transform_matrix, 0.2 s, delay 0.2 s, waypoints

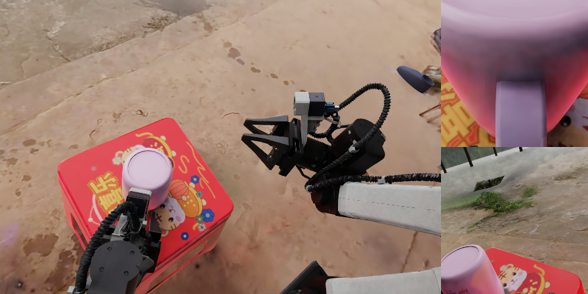R 323 -274 167, 76 65 -1, 62 -74 -26, 39. L 313 -51 31, 64 -57 -51, -66 -75 1, 49. Camera 202 13 544, 26 -48 -84, -55 -79 28
right matrix: 0.178 0.625 0.760 0.323 -0.186 -0.737 0.649 -0.274 0.966 -0.257 -0.015 0.167; gripper: 0.039
left matrix: 0.386 -0.662 0.643 0.313 -0.332 -0.750 -0.573 -0.051 0.861 0.008 -0.508 0.031; gripper: 0.049

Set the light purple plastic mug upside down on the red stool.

right matrix: 0.181 0.624 0.760 0.322 -0.189 -0.737 0.649 -0.273 0.965 -0.261 -0.016 0.165; gripper: 0.040
left matrix: 0.389 -0.671 0.632 0.267 -0.349 -0.742 -0.573 -0.013 0.853 0.002 -0.523 0.069; gripper: 0.050
